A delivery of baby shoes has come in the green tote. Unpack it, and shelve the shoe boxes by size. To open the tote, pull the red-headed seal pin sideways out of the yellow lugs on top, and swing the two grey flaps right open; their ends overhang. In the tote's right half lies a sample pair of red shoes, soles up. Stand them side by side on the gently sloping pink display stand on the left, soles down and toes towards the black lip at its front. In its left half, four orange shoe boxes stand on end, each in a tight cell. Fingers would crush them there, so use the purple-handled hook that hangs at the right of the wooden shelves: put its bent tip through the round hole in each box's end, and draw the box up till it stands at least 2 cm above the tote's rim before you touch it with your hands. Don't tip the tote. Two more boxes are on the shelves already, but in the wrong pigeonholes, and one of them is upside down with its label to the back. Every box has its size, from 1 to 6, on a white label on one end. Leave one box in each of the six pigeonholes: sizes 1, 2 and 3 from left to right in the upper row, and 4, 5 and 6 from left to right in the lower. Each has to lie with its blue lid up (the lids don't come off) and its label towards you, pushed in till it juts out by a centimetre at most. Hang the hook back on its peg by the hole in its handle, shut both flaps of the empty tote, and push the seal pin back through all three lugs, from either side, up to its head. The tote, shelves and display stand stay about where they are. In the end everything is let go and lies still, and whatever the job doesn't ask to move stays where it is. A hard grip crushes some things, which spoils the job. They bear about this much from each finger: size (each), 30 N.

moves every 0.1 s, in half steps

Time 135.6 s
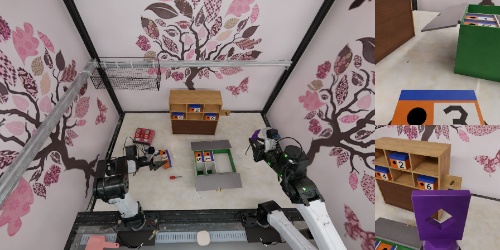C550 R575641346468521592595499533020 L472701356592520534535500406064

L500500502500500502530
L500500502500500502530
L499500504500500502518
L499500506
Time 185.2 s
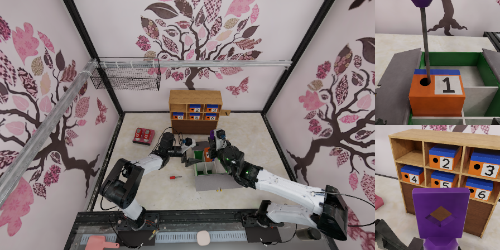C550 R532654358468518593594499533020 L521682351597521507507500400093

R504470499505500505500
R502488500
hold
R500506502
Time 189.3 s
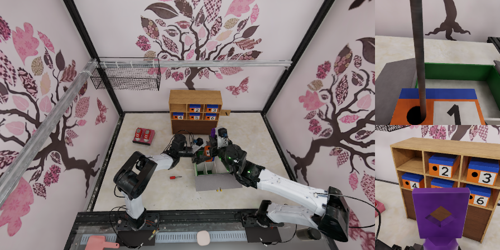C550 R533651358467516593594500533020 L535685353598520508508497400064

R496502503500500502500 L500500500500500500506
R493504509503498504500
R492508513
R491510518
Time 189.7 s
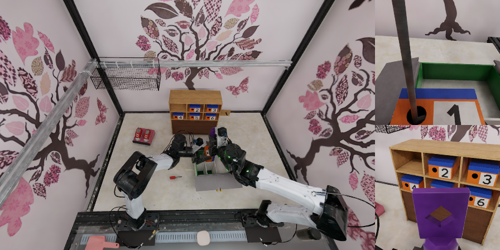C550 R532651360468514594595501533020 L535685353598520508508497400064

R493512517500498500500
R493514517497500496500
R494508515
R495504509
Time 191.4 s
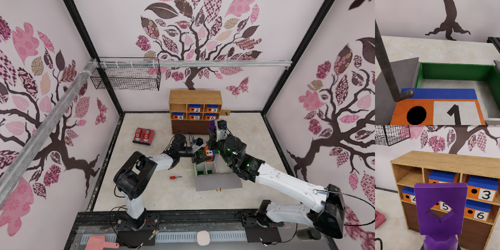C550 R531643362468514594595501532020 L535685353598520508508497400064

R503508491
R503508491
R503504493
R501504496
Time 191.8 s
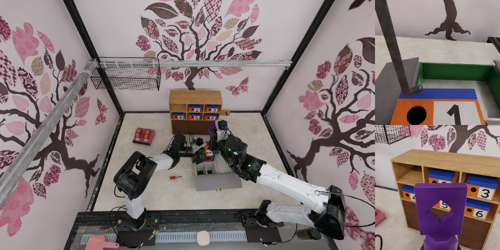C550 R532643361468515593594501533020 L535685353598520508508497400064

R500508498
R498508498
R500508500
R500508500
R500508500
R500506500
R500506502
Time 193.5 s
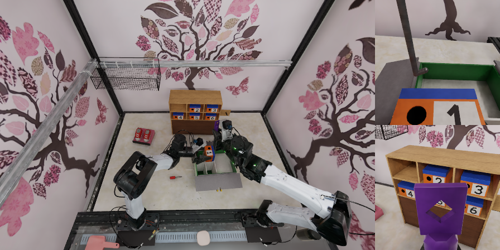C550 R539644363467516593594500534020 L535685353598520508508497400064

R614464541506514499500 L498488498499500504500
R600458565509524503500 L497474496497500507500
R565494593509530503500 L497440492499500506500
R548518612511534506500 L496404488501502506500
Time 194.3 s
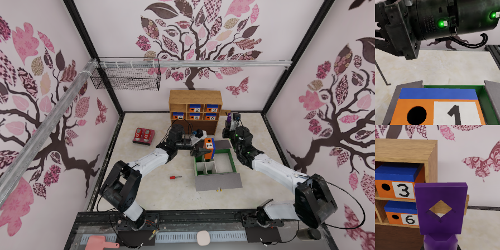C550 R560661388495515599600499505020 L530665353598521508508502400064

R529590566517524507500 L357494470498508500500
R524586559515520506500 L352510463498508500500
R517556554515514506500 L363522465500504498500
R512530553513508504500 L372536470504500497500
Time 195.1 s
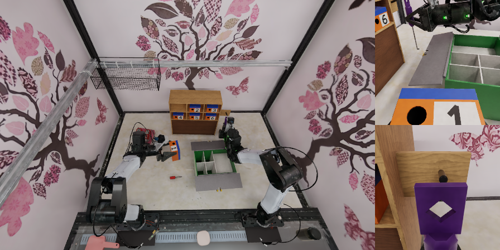C550 R564682403505514599600499495020 L487677356594523526526503404064

R504490536507502503500 L408578496509486494500
R502494524 L422586496507488495500
R500494514 L456586493505496495500
R500492514 L480580489505502493500
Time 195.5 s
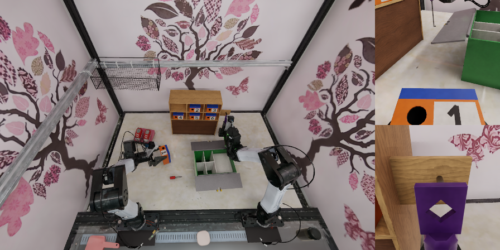C550 R564682406506514599600499494020 L472693358589524538539502408064

R500492514 L499558484503508493500
R502492514 L505538479501508492500
R502492510 L505510481505508493500
R501492506 L505500481503506491500
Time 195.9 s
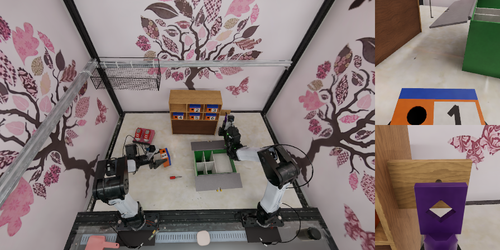C550 R564681407506512599600500494020 L472701358590523537538502408064

R499494504 L505500481501506492500
L505500479499506492500
L505502479497506492500
L505502479495506493500
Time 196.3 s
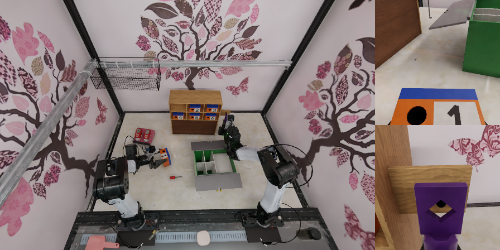C550 R564681408506511599600500494020 L472701358590523537538504407064

L503500481495504493500
L504500485495504495500
L502500489495502497500
L501500494
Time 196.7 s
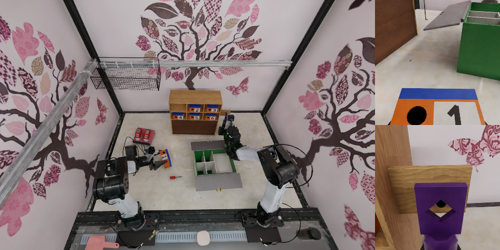C550 R564681408506511599600500494020 L472701356591521535536501407064

hold
hold
hold
hold
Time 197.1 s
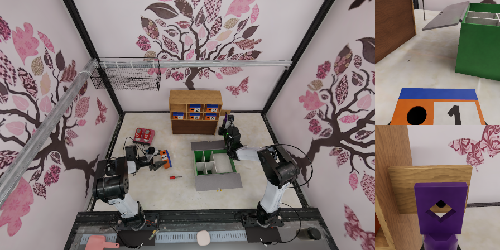C550 R564681408506511599600500494020 L472701356592520535536500407064

L500500502500500500530
L500500502500500500530
L500500502500498500518
hold
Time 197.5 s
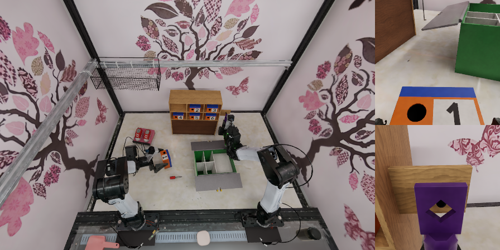C550 R564681408506511599600500494020 L472701355592520535536500407093

hold
L499498504
L500510498493500517500
L499524492483498533500
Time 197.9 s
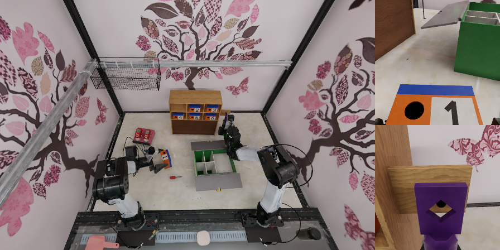C550 R564681408506511599600500494020 L472702355591523535536499407093

L497524492476498552500
L492524489470498566500
L489528483462498579500
L482530479456494590500
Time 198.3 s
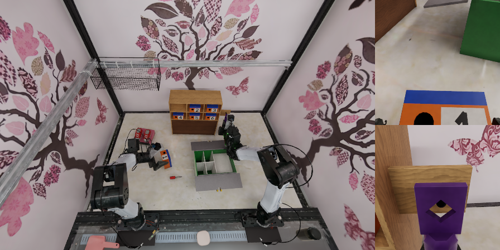C550 R564681408506511599600500494020 L472701357583545533537501407093

L478528475453494597500
L472524474453492601500
L463520473453490601500
L457518470454488603500
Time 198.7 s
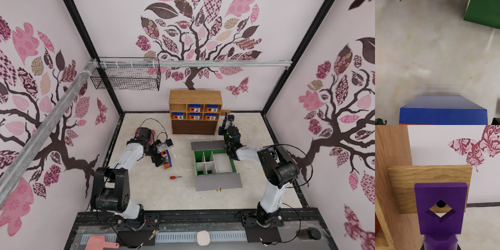C550 R564681408506511599600500494020 L473700357551583522535503406093

L455520471454488603500
L453520469452488605500
L453514473456490602500
L455504475461492599500
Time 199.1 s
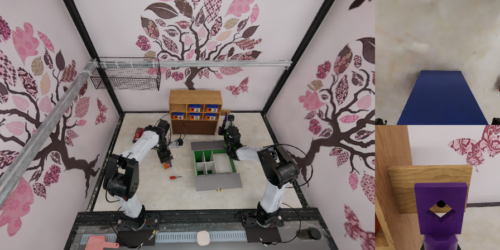C550 R564681408506511599600500494020 L474701357510599505535502406093

L465502481470494578500
L473500484477498558500
L471500484484498537500
L471498486488498526500
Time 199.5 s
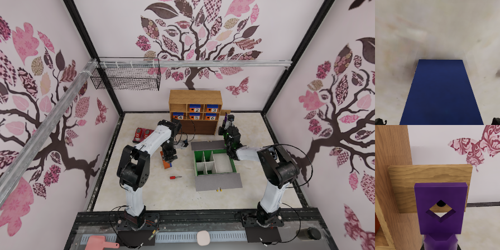C550 R564681408506512599600500494020 L474701357488599497534501406093

L473498486491498520500
L480498491494498515500
L483500493494500513500
L485500494494500513500
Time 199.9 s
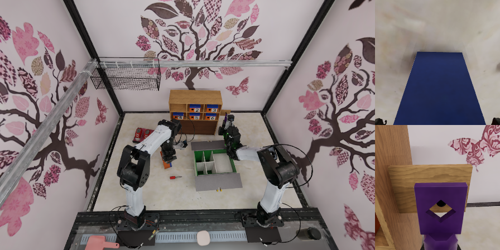C550 R564681408506512599600500494020 L472701356484599495535501406093

L487502494496500511500
L491502495497500507500
L493500497
hold
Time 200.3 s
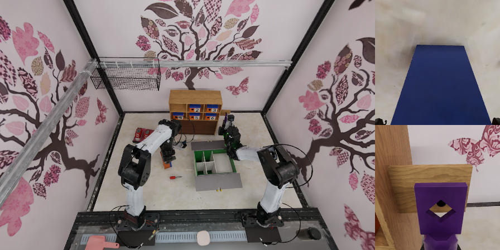C550 R564681408506512599600500494020 L471701356480598494535501406093

hold
hold
hold
L502502500500502500495
L502502500500502500495
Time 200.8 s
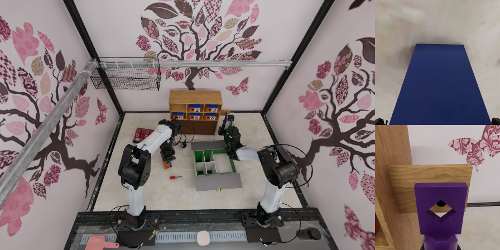C550 R564681408506512599600500494020 L471701355480598493535501406090

L502502502500500500492
L500502502500500500492
L500500502500500500492
L500500502500500500492
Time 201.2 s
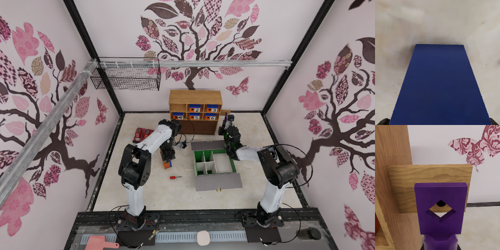C550 R564681408506512599600500494020 L471701355480598493535501406078

L502498502502500500492
L500498502502500500492
L500498502502500500492
L500498502502500500492
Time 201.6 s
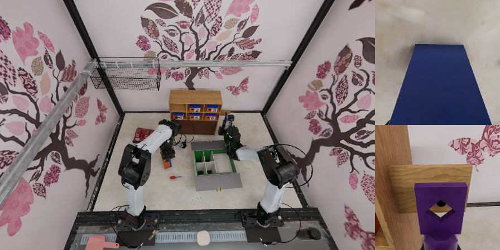C550 R564681408506512599600500494020 L471701355480598493535501406066

L500498500502500500492
L500498502502500500492
L500498502502500500492
L500498502502500500495
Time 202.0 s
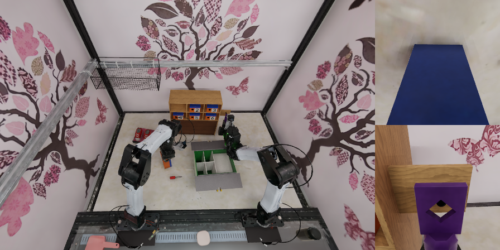C550 R564681408506512599600500494020 L471701355480598493535501406064

L500498500500500500495
R500502502 L499480506506496501506
R501502504 L500462512512492502500
R499502508 L511442529538482498500
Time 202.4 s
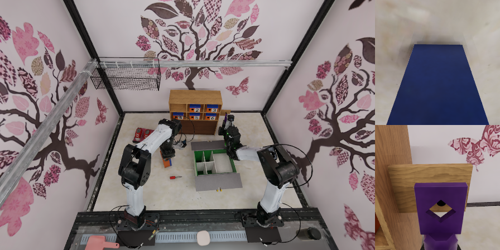C550 R564681408506512599600500494020 L471700357479598496537504407064

R500502510 L520424539560474492500
R500500512 L531412542579466485500
R500494514 L536408545590462478500
R503490516 L536412549591458471500
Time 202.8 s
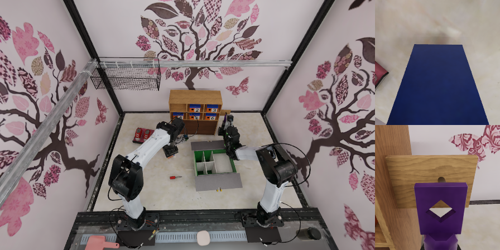C550 R564683408506513599600500494020 L475689360483595527549531419064

R503490516 L535416557591454463500
R503490516 L536414563590454455500
R503490516 L538408563591454449500
R502490514 L540400562590456441500
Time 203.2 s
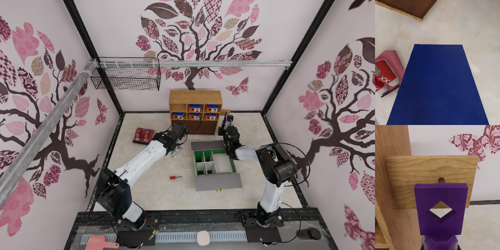C550 R564683409506513599600500494020 L480681364490581558568548445064

R504490514 L540394562591456433500
R502490510 L538390561590458427500
R501492506 L538384559587460421500
R503492504 L537380555584462416500
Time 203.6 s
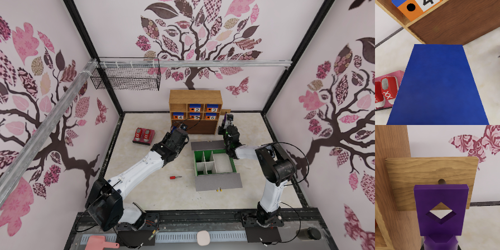C550 R564683410506512599600500494020 L486673370497559581588540474064

R502492502 L536376551583466410500
R502492502 L532382546575470413500
R502494502 L531386542570476416500
R502492500 L525402553556484434500
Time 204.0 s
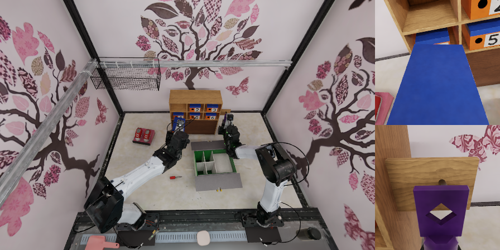C550 R564683410505513599600500494020 L491664376502534594599514493064

R500494500 L518424562541490451500
R502494500 L508452564526494472500
R502494500 L500462561518494483500
R502494500 L503450542518498485500
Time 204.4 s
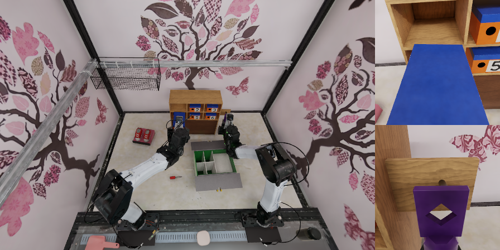C550 R564683410505513599600500495020 L491664383500528596600506499064

R502494500 L508444527520500485500
R500494500 L510446515518502485500
R500494500 L510450513518502487500
R500494500 L510452513516502487500
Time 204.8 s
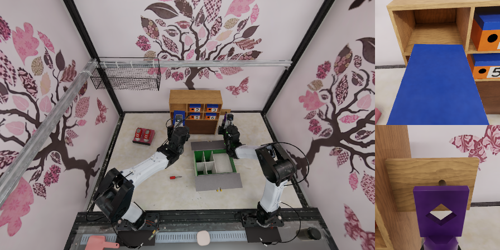C550 R564682410505513599600500495020 L492663384500527596600504499064

R500494500 L508454513516502487500
R500496500 L508458511514502488500
R500496500 L505470507511502490500
R500496500 L503484506507500495500
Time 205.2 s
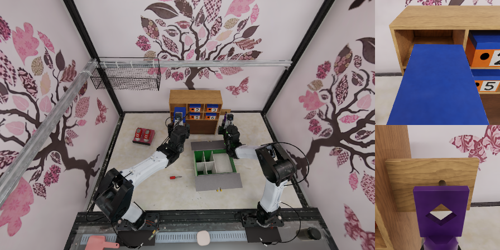C550 R564682410505513599600500495020 L493658386502521598600500499064

R500496500 L500492502
R500496500
R500496500
L498504500
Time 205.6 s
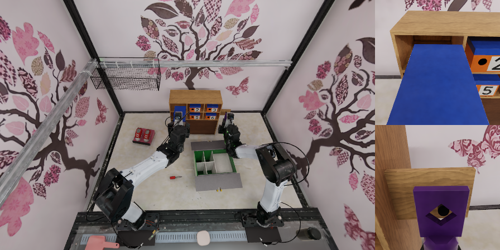C550 R564681411506511599600501494020 L493657386502520598600498498064

R497508494 L498504500
R495514493 L498504500
R495514493 L498504500
R495514493 L500504500
R497514494 L500504500
R499514494
R499512494
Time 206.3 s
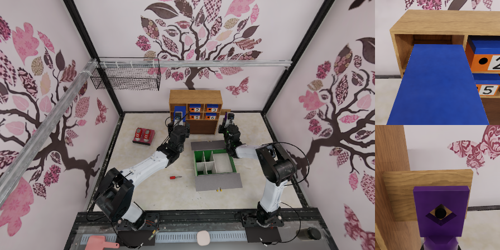C550 R565681411506510599600501494020 L493657386502520598600498499064

R499510496
R500506498
R498504498
R498504498
R497506494494498499500
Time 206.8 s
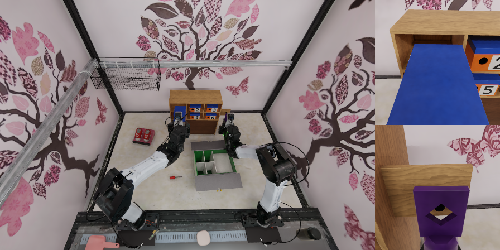C550 R565682411506511599600500494020 L493657386502520598600498499064

R494508491488494500500
R496498488490494500500
R500488486492496501500
R503486491
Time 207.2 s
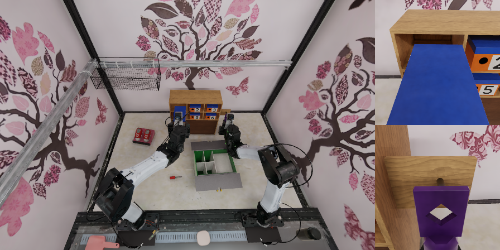C550 R565682409505516599600499496020 L493657386502520598600499499064

R501488496
R502492498
R502492500
R502490500
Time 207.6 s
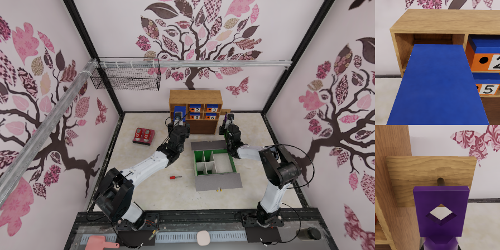C550 R565682409504517598600498496020 L493658386502520598600499499064

R502490500
R502488500
R502488500
R502492500
